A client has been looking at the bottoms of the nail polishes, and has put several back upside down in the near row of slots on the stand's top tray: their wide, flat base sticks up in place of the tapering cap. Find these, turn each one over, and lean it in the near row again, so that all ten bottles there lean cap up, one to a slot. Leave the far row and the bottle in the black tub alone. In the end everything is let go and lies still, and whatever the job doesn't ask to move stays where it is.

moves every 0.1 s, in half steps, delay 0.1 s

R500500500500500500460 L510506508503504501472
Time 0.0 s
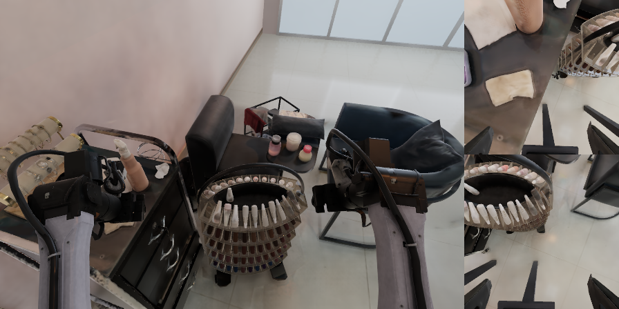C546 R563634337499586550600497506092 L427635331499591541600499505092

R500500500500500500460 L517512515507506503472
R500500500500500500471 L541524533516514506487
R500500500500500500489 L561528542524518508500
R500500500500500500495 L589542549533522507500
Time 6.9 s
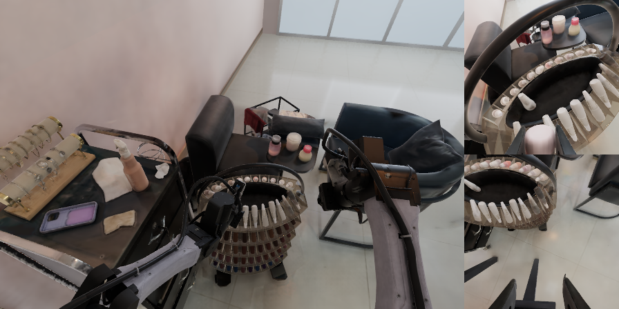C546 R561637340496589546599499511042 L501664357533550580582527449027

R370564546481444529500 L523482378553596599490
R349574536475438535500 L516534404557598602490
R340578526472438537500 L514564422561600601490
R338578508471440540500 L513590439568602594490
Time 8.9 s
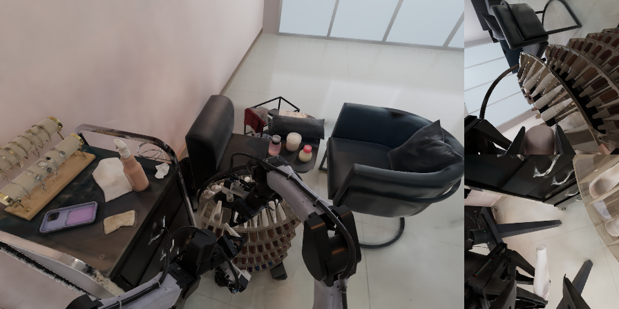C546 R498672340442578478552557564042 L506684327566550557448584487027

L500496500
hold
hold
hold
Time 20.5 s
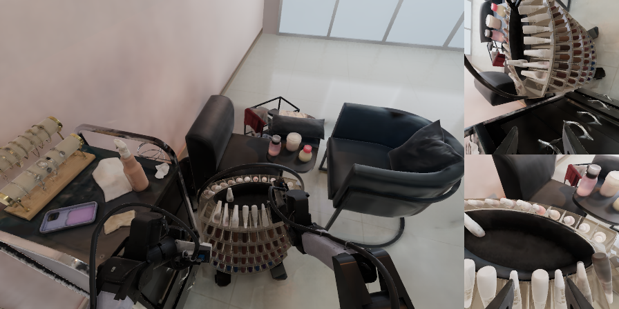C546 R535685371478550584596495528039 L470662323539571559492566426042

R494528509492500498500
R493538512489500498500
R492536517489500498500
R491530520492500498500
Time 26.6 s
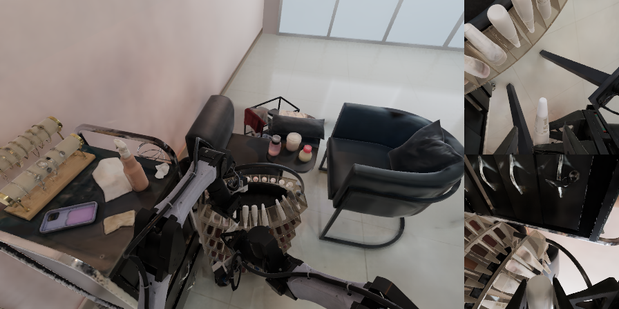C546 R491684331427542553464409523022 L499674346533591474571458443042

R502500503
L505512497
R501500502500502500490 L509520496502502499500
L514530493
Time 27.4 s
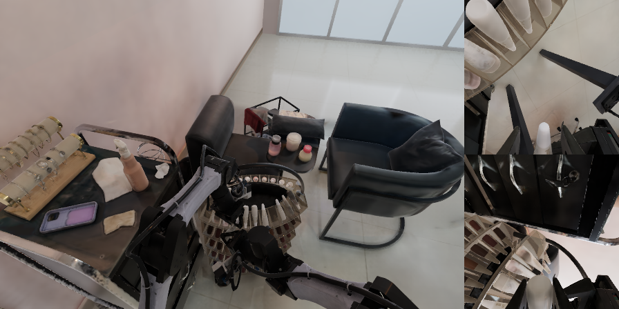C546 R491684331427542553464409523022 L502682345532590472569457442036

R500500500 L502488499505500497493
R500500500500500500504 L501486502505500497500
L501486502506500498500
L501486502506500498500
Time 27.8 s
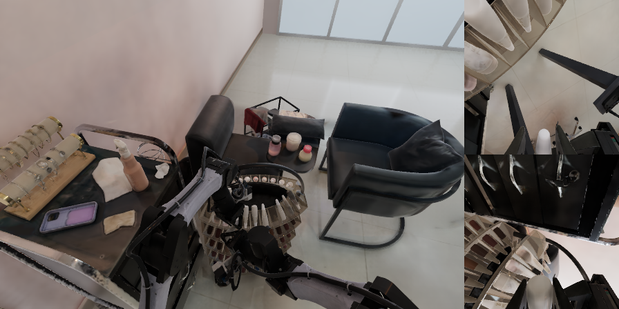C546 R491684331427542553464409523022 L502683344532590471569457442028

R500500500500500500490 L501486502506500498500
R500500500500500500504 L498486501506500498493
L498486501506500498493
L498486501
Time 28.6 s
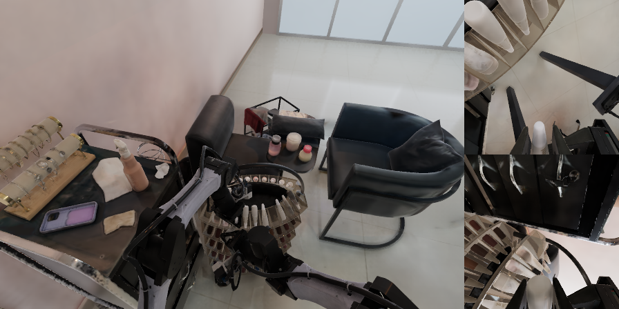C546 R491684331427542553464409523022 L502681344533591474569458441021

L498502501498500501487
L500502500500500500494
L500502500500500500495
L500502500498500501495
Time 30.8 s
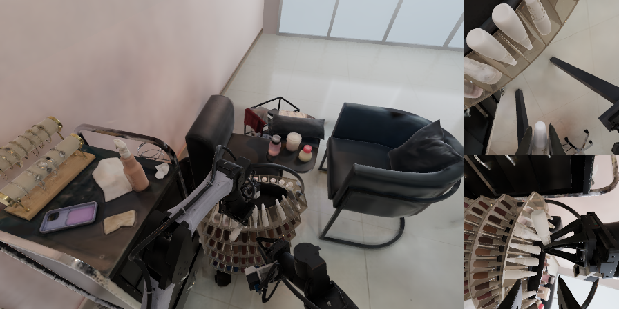C546 R520675323438535571487407535032 L510681347524596488575474440014

R535518477486516526500 L570498578577412534490
R518516484489510519500 L562498588583400525490
R502512489492502513500 L546494596586392508490
R497512492493500507500 L539486604591392493490
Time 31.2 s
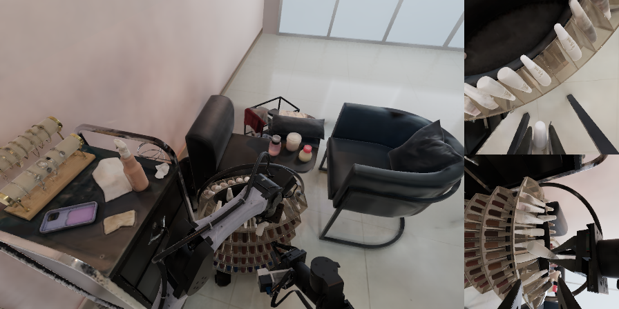C546 R527676320444530577503408539032 L528682355507595530593504465014

R497512495493498504500 L526482602592394480490
R497514495493498504500 L518476598592400473490
R497512495494496502500 L502494573571422480490
R497512495494496502500 L491512549550444489490
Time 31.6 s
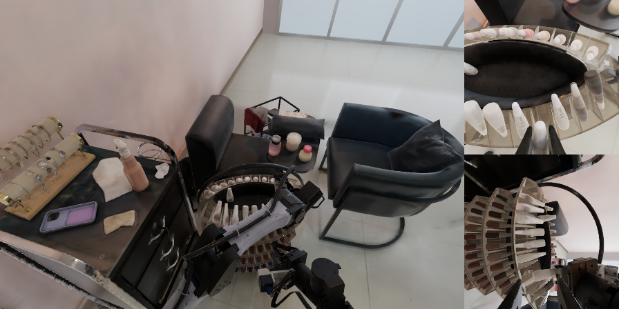C546 R527676319444530577506409540032 L538683368491574566599501513014

R495508496 L484512530531466496490
R496508498 L487506520522480500490
R499508498 L490494514514488500490
R500506500 L494490509513492501490
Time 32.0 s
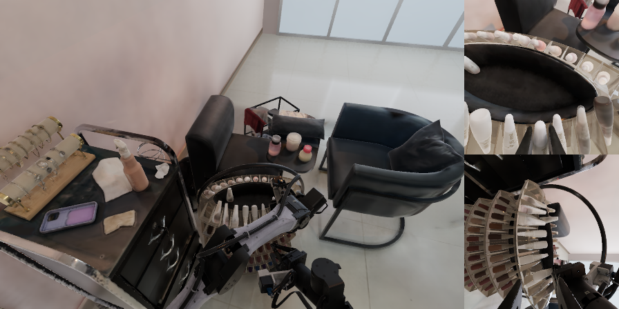C546 R527677319442531576506409541032 L537687372481566573596496529014

L495490508510494501490
L495492508508496502490
L497492507508496502490
L497492507508498502490
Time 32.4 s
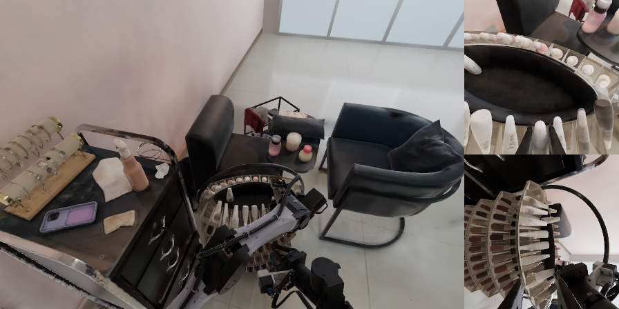C546 R527678319442531575506410542032 L536687372480564574595495530014

L497494507506498501490
L497500502
L496502501
L497502499
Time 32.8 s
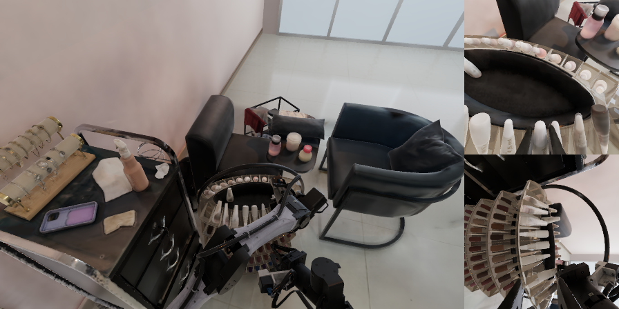C546 R527678319442532575506410542032 L536685373479562576595494531014

L497504499
L497504499
L497504499
L499504498
L499504498
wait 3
L496510498499500503490
L495518496498500504490
L496530493494500506490
L496542493494500509490
L496548493494500509490
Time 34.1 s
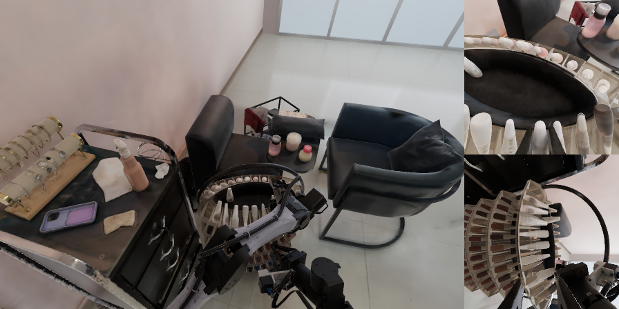C546 R527678319442532575505410542032 L536687373478562575595496531014

L498542494494500506490
L498532494496500505490
L501528494
L501522494
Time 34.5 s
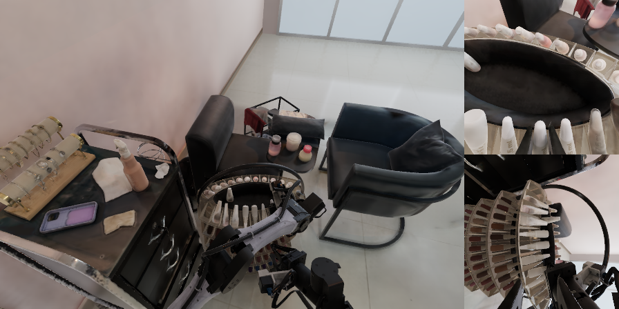C546 R527678319442532575505410542032 L536693372476563573595500531014

L501518494498500504490
L501512497
L502508496
L504498499501500497514
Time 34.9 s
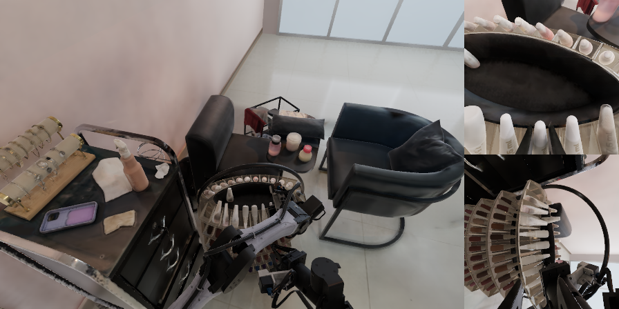C546 R527678319442532575505410542032 L535696372474564572595503531014

L504498499501500497509
L504498499501500497505
L504498499
L504498499
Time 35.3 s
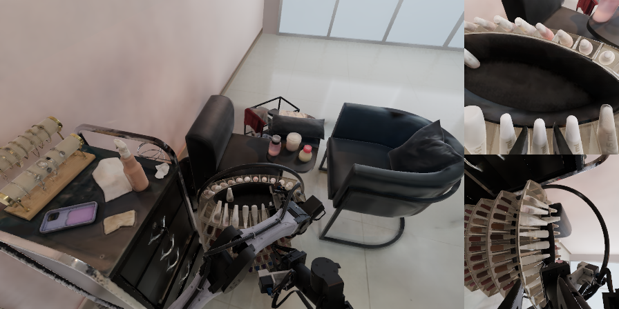C546 R527678319442532575505410542032 L535696372474564572595503531022

L504498499
L504498499
L504488499502502496500
L505476497504502495500
L504448488501506494500
L500420478500508493500
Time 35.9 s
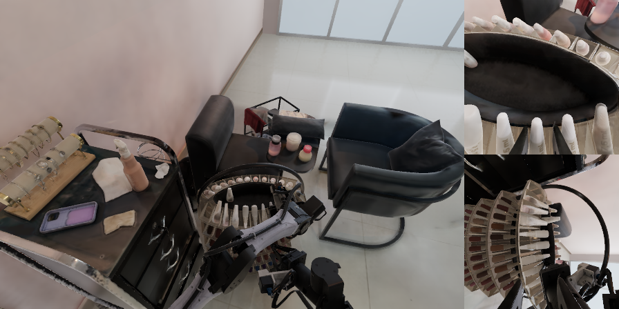C546 R527678319442532575505410542032 L536696372475564573595502531022

R502498506498504504500 L463432472468524502500
R503498512494506506500 L428448470438540512500
R512498530484514513500 L407478460413556514520
R520496545477520520500 L393508457401564510520
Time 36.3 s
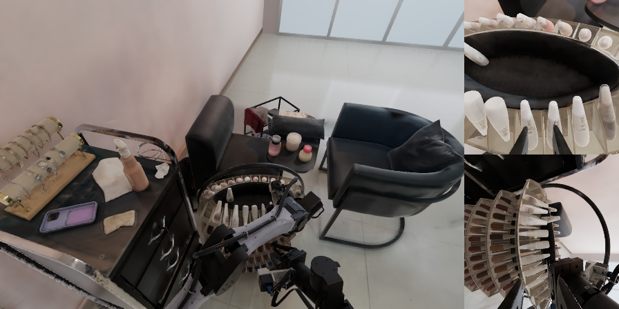C546 R528678320443532576507410544031 L531691367480576562598511519027

R528490568469528532500 L398510435396576494510
R531476587468532542500 L412496416395584475500
R536472606468534554500 L427456407407588449500
R538476614468532561500 L439424406419588424500
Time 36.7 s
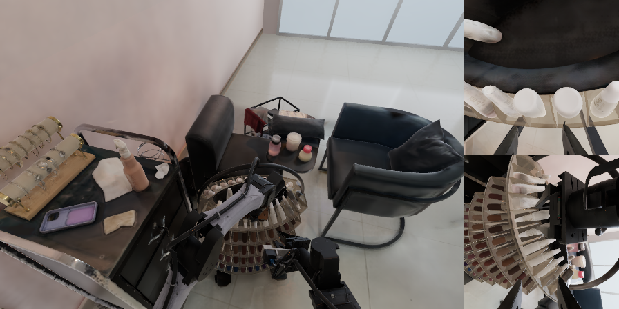C546 R534681333453539579527421555031 L511695360490598515598513484042

R541478621473530568500 L452390412442584400500
R543474627480526572500 L464368419458578381500
R543474632486522574500 L476348430484566369500
R541474633491516575500 L484336443505552361500
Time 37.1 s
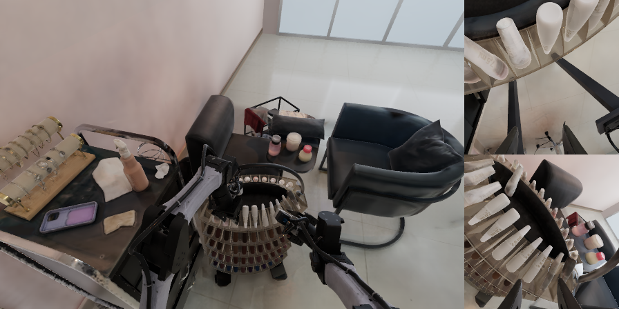C546 R543681355457537583559442556031 L496683349529593476583463459042

R539484630494510571500 L493344459521536374500
R538494624495504565500 L499354477532522388500
R521506594494500549500 L506386487532514414500
R506512568491496534500 L507408488528508436500
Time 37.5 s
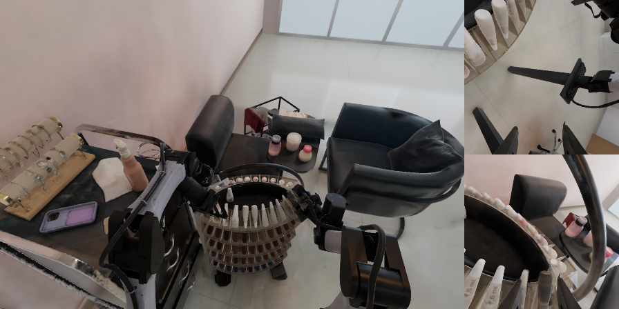C546 R552683377455524586579465550031 L490664344570565471546428449042

R496504541494494520500 L507436488522504457500
R497494533499496513500 L506452487515502471500
R497486521503496508500 L504460488511500481500
R498482516505498504500 L502464489509498485500
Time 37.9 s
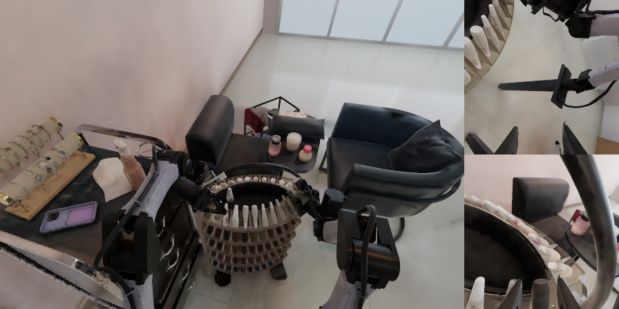C546 R553687382453524585582477552031 L491659344579555473532425442042

R499478513505498504500 L500466488507498486500
R499478513504498502500 L500468488507498486500
R499478513504498502500 L497472492507498488500
R499478513506498501500 L499484496503500493500
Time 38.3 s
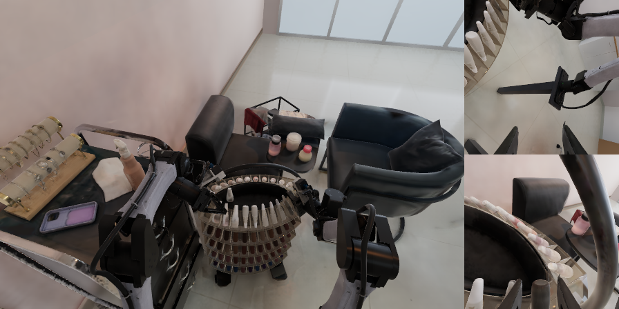C546 R553687383452523585582477552031 L491656343582552474529425441042

R499484510 L501494497
R499490506
R498494504
hold
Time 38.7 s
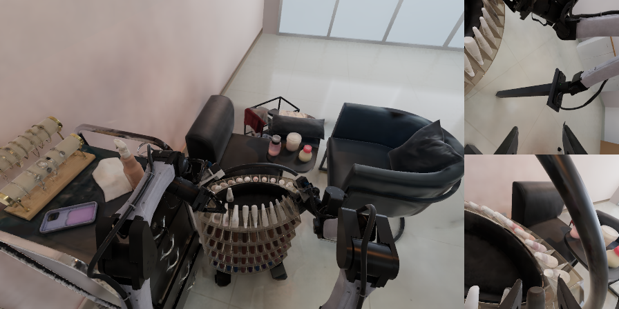C546 R553685384452522585582477553031 L491654343583550475527425440042

hold
L498504501
L498504501
L499504503
L499504503
L499504503
R501504497498500501500 L499504503
R501510494
R499520496494500502500 L499504503
R499530498492500503500
R500542500489500502500
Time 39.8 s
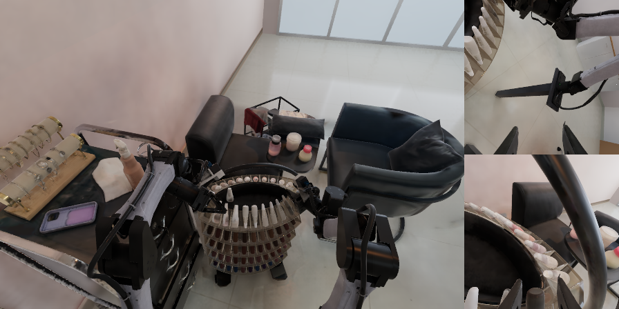C546 R553685384451522585582477553031 L491654343583550475527425440042

R501546502489500502500
R502540506489500502500
R502538506491500501500
R501532504492500503500
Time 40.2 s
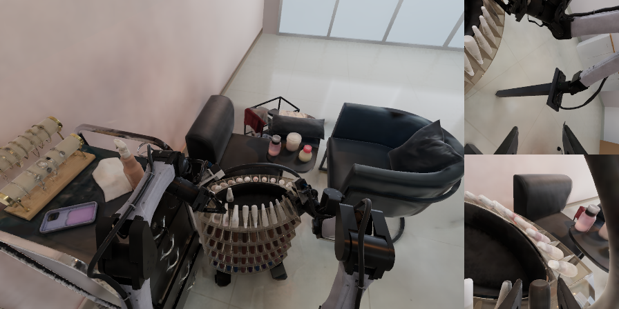C546 R553691385451526583582481554031 L491654343583550475527425440042

R501532502492500503500
R500522500
R500512500
R500506500
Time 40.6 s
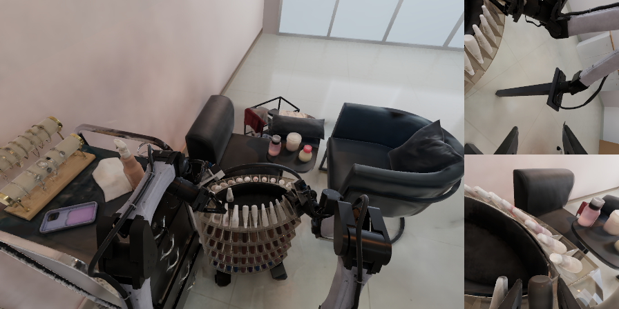C546 R553695386451528583582484554031 L491655343583550475527425440042

R500506500
R501506497
R501508497
R501506497
R501506497
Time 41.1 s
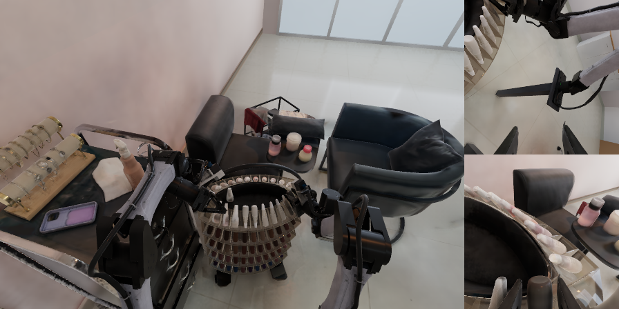C546 R553695386451528583582484554031 L491654343583550475527425440042

hold
hold
R501502497500500500482
R501502497500500500482
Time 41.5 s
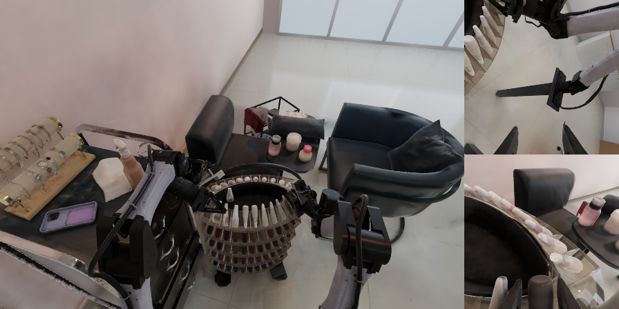C546 R553695386451528583582484554027 L491654343583550475527425440042

R499502498500500500491
R499502498499500498492
R499502498499500498492
R501494494
R505484492503502498490
R511458483509504496490
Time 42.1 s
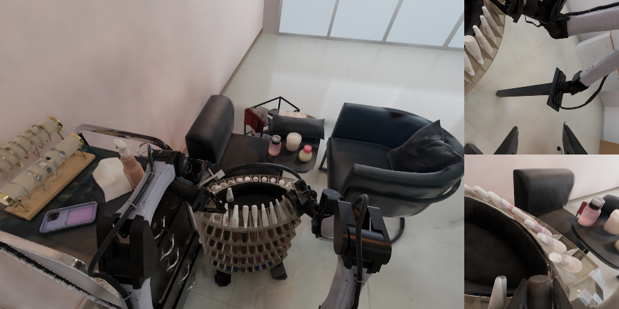C546 R553695386451528583582484555022 L491654343583550475527425440042

R519434474514506496490
R504402459527500487490
R483380452538494478490
R429386446555472460490
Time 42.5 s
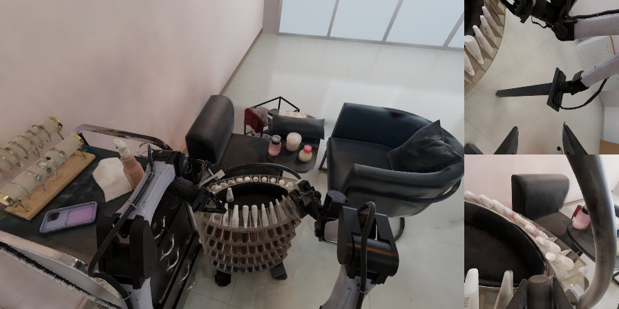C546 R555688381453524585583479552022 L491654343583550475527425440042

R387402445568454444490
R348434435576440434490
R335452426581434430490
R340458416589434432490
